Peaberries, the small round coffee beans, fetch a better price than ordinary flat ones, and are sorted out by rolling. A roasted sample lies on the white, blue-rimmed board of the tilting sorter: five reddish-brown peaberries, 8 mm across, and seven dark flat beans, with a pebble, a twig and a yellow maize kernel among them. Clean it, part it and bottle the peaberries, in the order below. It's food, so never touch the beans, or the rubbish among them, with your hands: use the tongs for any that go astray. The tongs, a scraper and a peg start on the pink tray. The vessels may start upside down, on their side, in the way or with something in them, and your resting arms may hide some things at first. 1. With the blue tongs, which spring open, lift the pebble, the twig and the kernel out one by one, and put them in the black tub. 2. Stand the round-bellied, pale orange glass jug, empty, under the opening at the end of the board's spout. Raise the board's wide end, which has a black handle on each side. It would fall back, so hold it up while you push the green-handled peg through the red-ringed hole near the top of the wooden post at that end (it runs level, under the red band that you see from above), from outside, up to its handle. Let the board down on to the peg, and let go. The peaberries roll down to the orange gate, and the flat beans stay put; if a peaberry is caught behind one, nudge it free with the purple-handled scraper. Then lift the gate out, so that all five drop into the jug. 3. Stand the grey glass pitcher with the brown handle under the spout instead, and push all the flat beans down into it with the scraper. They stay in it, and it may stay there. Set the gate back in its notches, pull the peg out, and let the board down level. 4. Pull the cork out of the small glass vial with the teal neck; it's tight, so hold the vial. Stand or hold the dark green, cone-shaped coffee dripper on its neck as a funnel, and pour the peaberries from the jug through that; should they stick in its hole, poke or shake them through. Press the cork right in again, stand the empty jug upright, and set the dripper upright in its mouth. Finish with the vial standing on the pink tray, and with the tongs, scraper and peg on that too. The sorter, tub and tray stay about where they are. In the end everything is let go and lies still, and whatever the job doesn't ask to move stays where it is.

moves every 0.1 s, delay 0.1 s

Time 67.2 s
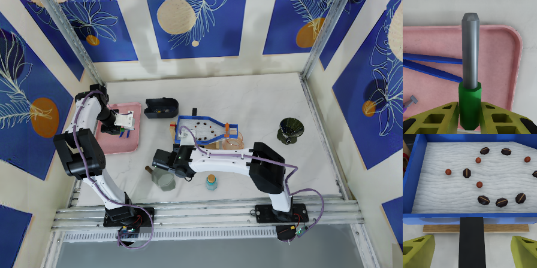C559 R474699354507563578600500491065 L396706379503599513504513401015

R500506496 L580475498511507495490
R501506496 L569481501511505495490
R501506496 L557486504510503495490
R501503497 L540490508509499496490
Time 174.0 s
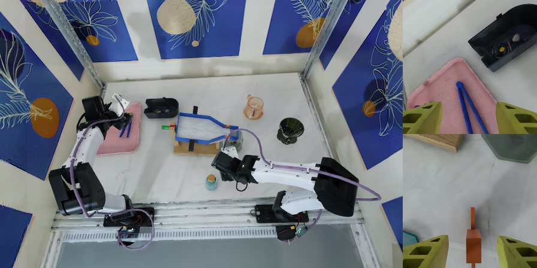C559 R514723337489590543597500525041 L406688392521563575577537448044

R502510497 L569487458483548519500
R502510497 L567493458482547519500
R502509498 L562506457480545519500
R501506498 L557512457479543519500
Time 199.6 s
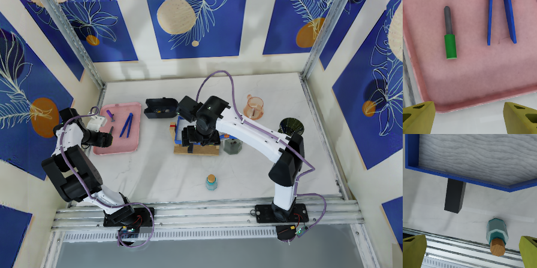C559 R485683347478597511597520515079 L377710368504592539598505479056

R526483484508459525500 L581482450496533497500
R524487485514460527500 L581483452496533497500
R522488488518461529500 L581485451496532497500
R519493490523462530500 L580488451495531497500
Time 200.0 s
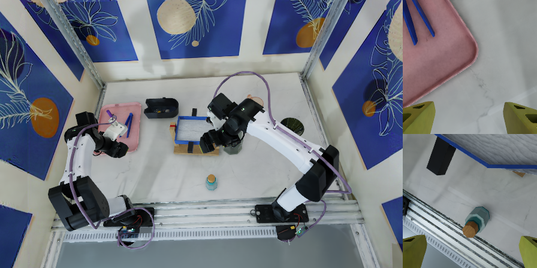C559 R499684342459591501582536545079 L402703355515592536585507448056

R516497492527464530500 L579490451494530497500
R514501493531465529500 L577491453493528498500
R511502494534466529500 L574493454493526499500
R508503496538469528500 L570494457493523500500
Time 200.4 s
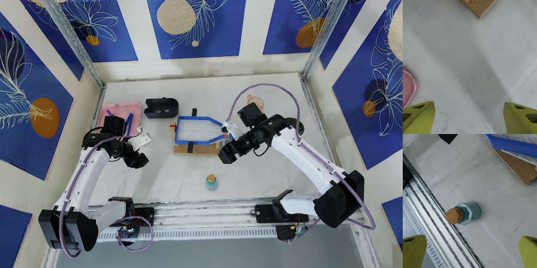C559 R510689338439580501556543571079 L430699342529592526558505419056

R505505497541471528500 L567493462495521501500
R503507497543472527500 L568491468497520502500
R502507500544474526500 L570489475499520502500
R497511501540477524500 L574490482500520501500
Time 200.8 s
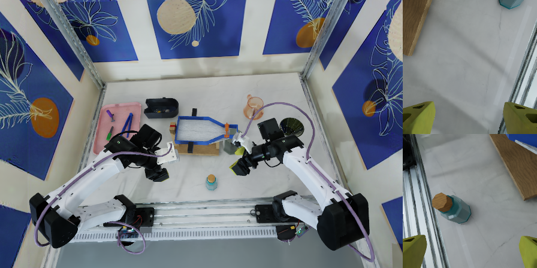C559 R516699335423564505531530590079 L454699327533594509528500404056

R493514501536479523500 L578491488502521499500
R488514502529482521500 L580496496503521497500
R486514505522486519500 L581500501504521496500
R486514507518488517500 L564503509504516495500
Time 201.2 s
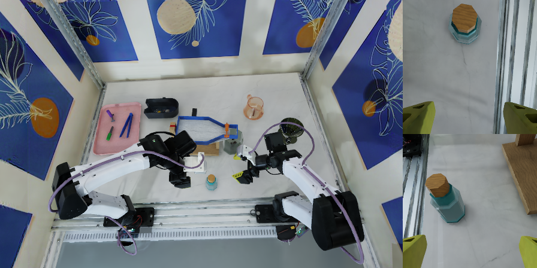C559 R516710333413549504512513598079 L477699320531595498502497400056

R486514507516490517500 L549505514504513495500
R487512507515491516500 L529500512503508495500
R488510506514492515500 L519495508502506495500
R490498507514494512500 L514492505502504495500
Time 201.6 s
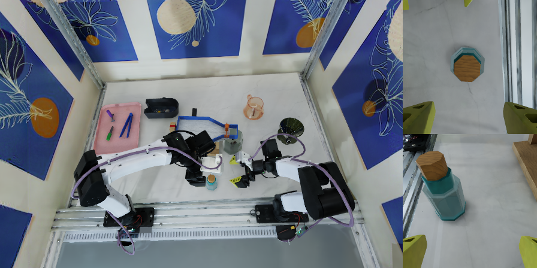C559 R514721333408540500504512599079 L489703323530595496492499400056

R492490507513495510500 L513492503501504496500
R494485506512496508500 L512492503501503496500
R496487502508497507500 L512492503501503496500
R496490499505497506500 L509495502500502497500
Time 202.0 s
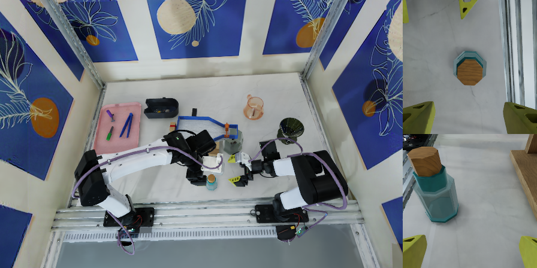C559 R512722335406535501502503600079 L490702323532595497491500400056

R497492498503497505500 L506498500
R498494497502497504500 L503500500
R499496498501498502500
R499498499
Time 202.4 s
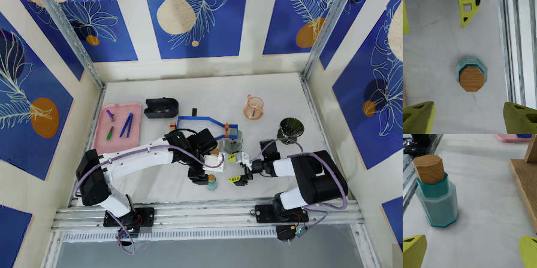C559 R512720335405531500500500600079 L492702324534594496489500401057

hold
hold
hold
L502507499
L505514498500501500500
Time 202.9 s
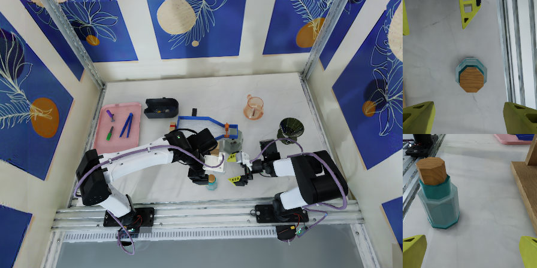C559 R512720335405530500500500600079 L492701324534594496489500401057

L507521497
L505527496
L503529494
L502527494
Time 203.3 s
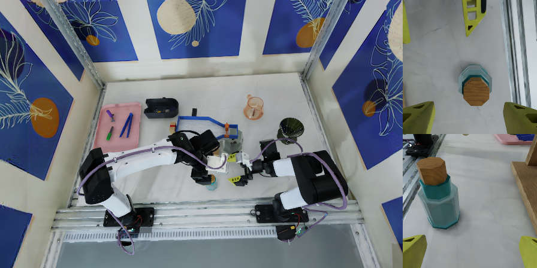C559 R512720335405530499499500600079 L495705324535593497488501401057

L502524495
L502522495
L499518495
L497514495
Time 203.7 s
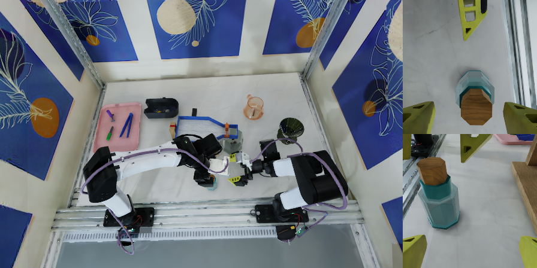C559 R512720335405530499499500600079 L497710324536593496487501401057

L495511496
L494511495499498503500
L493511495499498503500
L493511495499498503500
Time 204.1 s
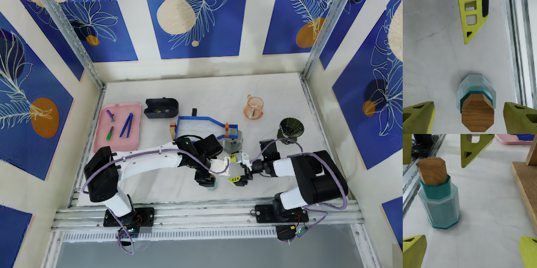C559 R512720335405530499499500600079 L498711324537593497487502401057

L493509496499499503500
L497504499
L498501500
L499501501
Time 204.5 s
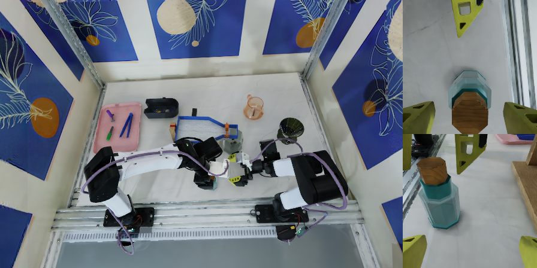C559 R512720335405530499499500600079 L497713323535594496488500401057

hold
hold
hold
hold
hold
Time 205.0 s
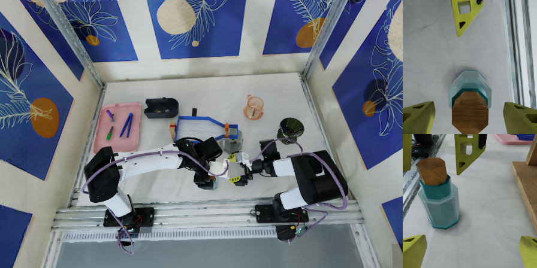C559 R512720335405530499499500600079 L496713323534594496488500401057

L499500500500500500460
L499500500500500500460
L500500500500500500478
L500500500500500500489
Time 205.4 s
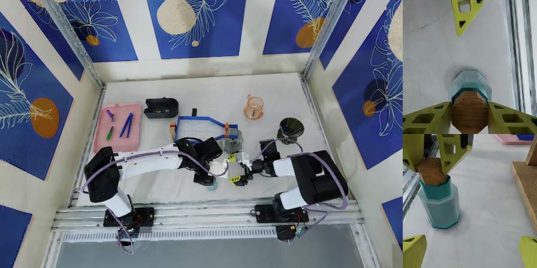C559 R512720335405530499499500600079 L496713323534594496488500401027

L500500500500500500489
L500500500500500500489
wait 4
L500490500
L500480500
L499474516500495500490
L500469532500490500490
L501480537501489499490
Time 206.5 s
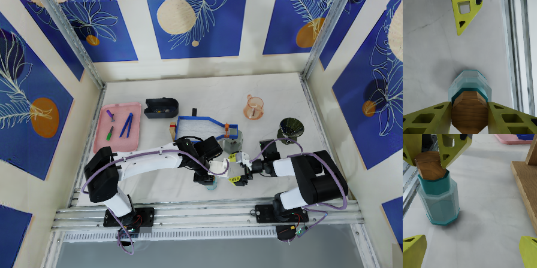C559 R512720335405531500500500600079 L496710324534594496489500401027

L498497535500489500490
L496509518499493502490
L499509509499496500490
L502505504
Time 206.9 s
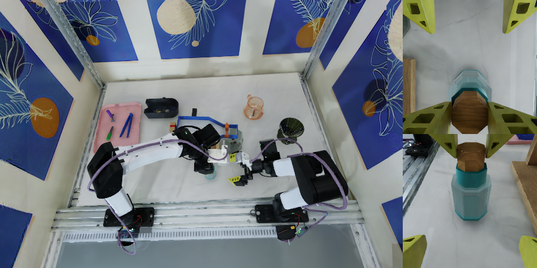C559 R512720335405531500500500600079 L495710334533594500500501400027

L503503503
L505502503
L505502504
L504502504
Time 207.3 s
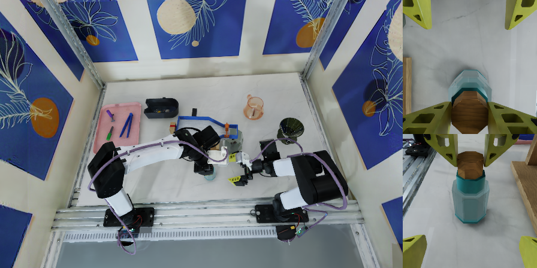C559 R512720335405531500500500600079 L495712334533594500500500400027

L504503504
L504501503
L504500503
L503500503
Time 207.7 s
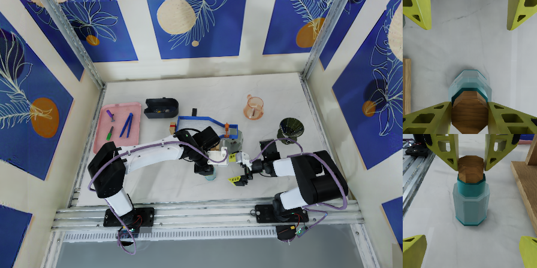C559 R512720335405531500500500600079 L495713334533594501500501400027

L503500503
L503500503
L503500503
L502500502
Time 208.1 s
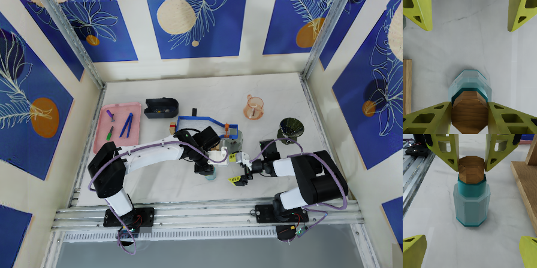C559 R512720335405531500500500600079 L496713334534594501500501400027

L502500501
hold
hold
hold
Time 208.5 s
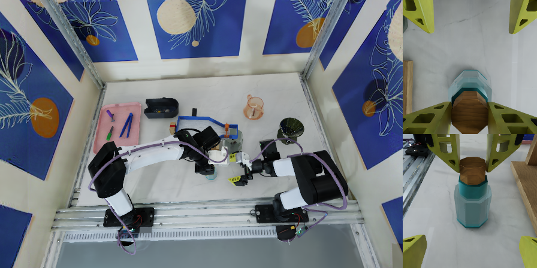C559 R512720335405531500500500600079 L496713334534594501501501400027

R493503500500500501500
R487507500500500502500
R482510500
R482514499498502503500
R484510502499503503500
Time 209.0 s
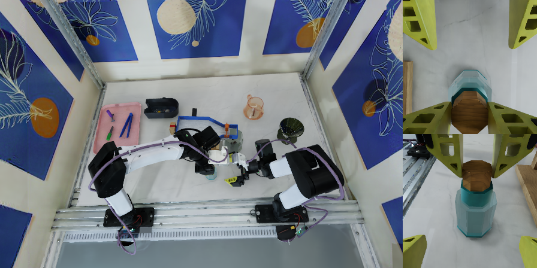C559 R507721334404529496496500600079 L496713334535594501501501400027

R485505505501504504500
R486501506503504504500
R487501504502504504500
R488501502501504503500
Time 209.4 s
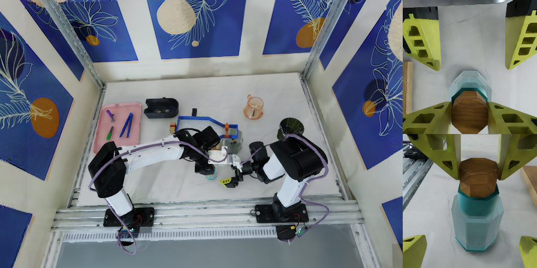C559 R501724335404527496496500600079 L496713334535594501501501400027

R488502502500504503500
R488501501500504502500
R488502502500504502500
R488500503501504502500
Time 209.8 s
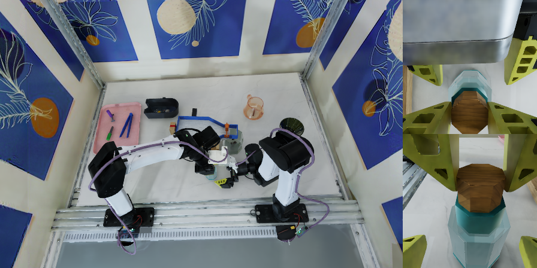C559 R497725334403525496496500600079 L496713334535594501501501400027

R489501504501504501500
R493499506501504501500
R497499507501504501500
R500501506500504501500
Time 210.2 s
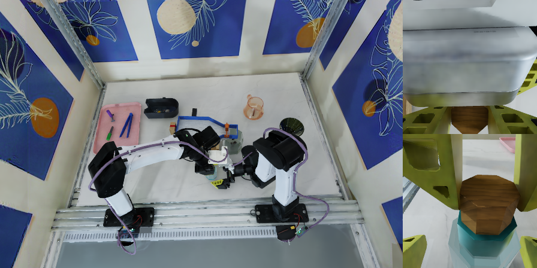C559 R493724334403524496496499600079 L496713334535594501501501400027

R501502504500503501500
R501503503500503500500
R501502503
R501501503
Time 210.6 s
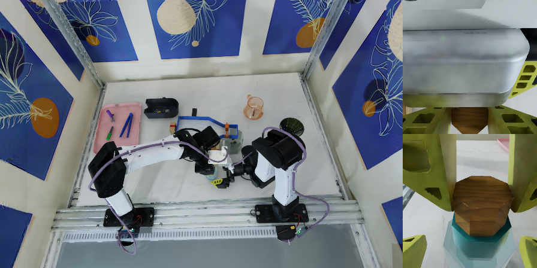C559 R493724334403523498498499600079 L496713334535594501501501400027

R501502501
R501502500
R501502499
R501501498
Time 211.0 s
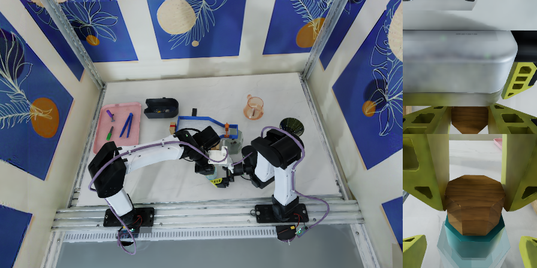C559 R493725335403523500499499600079 L496713334535594501501501400027

R501501498
R501501498
R501501498
R501501498
R501501498
hold
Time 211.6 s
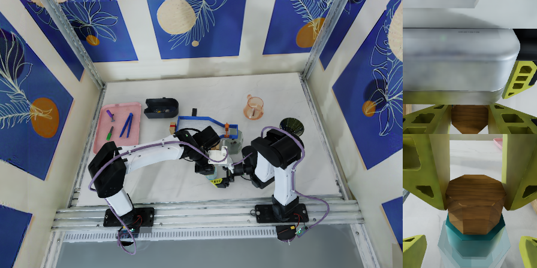C559 R493725335403523500500499600079 L496713334535594501501501400027

hold
hold
hold
R500500500500500500460
R500500500500500500460
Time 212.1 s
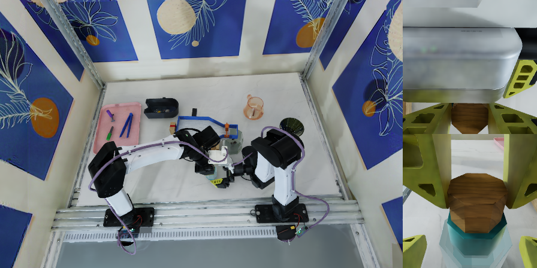C559 R493725335403524500500499600070 L496713334535594501501501400027

R500500500500500500478
R500500499499499500490
R500500499499499500490
R500500499499499500490
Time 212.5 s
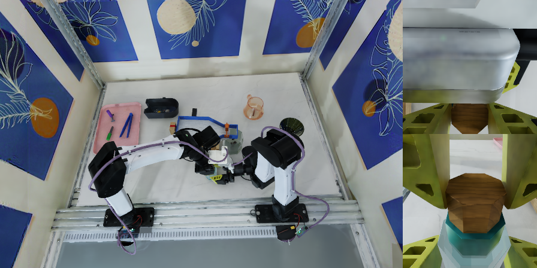C559 R493725335403524500500499600048 L496713334535594501501500400027

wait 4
R501505498497500498490
R503510497495501497490
R504514496493502495490
R506519495491502493490
R506518495491502494490 L500497500
R505517495492502494490 L500493500
R505517495492502494490 L500490500
R505517495492502494490 L500487500
R505517495492502494490 L499483500
R505517495492502494490 L499480501
